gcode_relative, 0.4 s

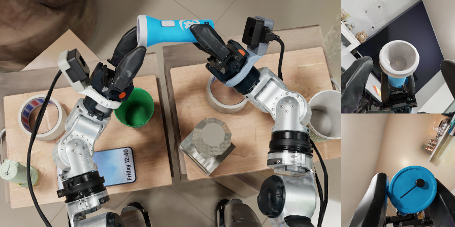R 431 -47 297, 64 62 45, 53 7 -85, 38. L 418 41 305, 61 -62 50, -67 -5 74, 76. Camera 150 31 920, 24 -4 -97, -15 -99 0

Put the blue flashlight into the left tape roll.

T1 G91 G1 X0.0 Y0.0 Z-0.4 A0.0 B0.0 C0.0 S0.0
T2 G91 G1 X6.9 Y-7.1 Z4.6 A-0.1 B0.2 C0.1 S75.6
